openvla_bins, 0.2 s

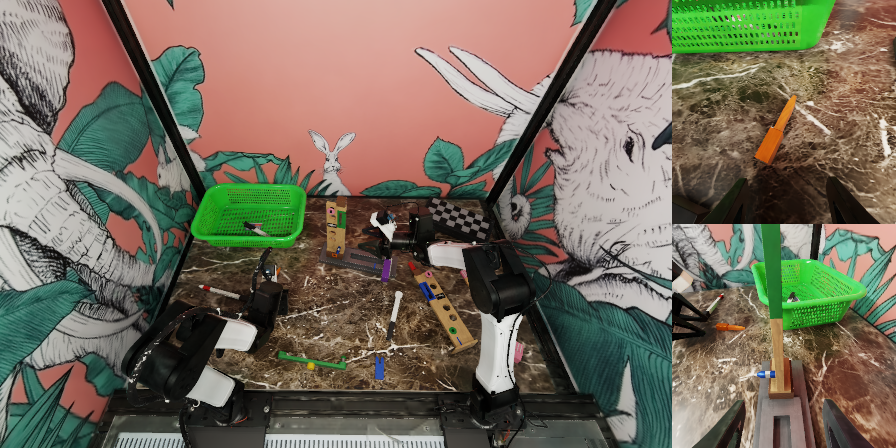R 88 47 940, -93 -3 36, 27 -73 63, 55. L -192 206 923, -6 -24 97, 100 2 6, 56. Camera 879, 1 -64 -77

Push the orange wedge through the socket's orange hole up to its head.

128 127 127 129 127 128 152 127 133 130 132 125 120 153
